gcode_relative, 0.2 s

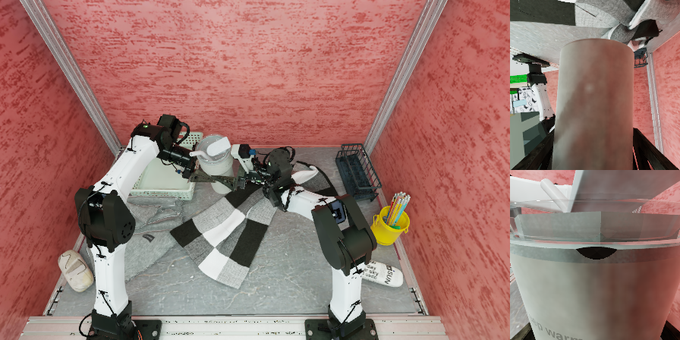R 396 42 290, 17 98 11, 97 -19 18, 88. L 404 56 258, -9 -89 -44, 97 -18 16, 81. Camera -130 -65 887, 64 0 -76, 0 -100 0

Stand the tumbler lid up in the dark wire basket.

T1 G91 G1 X-0.3 Y0.5 Z0.1 A0.0 B0.0 C0.0 S65.6
T2 G91 G1 X0.4 Y-0.1 Z-0.5 A0.0 B0.0 C0.0 S65.8
